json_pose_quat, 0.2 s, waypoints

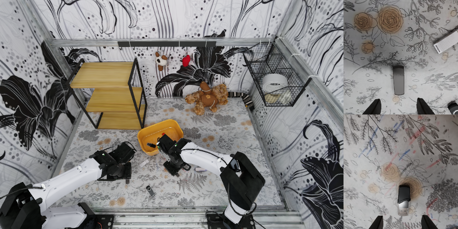R 224 -63 61, 11 12 -99, 67 -74 -1, 44. L 194 172 68, 21 -1 -98, 9 -100 2, 44. Camera -111 -72 883, 63 2 -78, 0 -100 -3
{"right": {"position": [0.224, -0.063, 0.061], "rotation": [0.034, -0.930, -0.359, -0.074], "gripper": 0.044}, "left": {"position": [0.194, 0.172, 0.068], "rotation": [0.008, 0.994, 0.045, 0.103], "gripper": 0.044}}

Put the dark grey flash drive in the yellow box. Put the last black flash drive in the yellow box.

{"right": {"position": [0.223, -0.065, 0.049], "rotation": [0.035, -0.931, -0.351, -0.088]}, "left": {"position": [0.195, 0.176, 0.051], "rotation": [-0.009, 0.993, 0.058, 0.102]}}
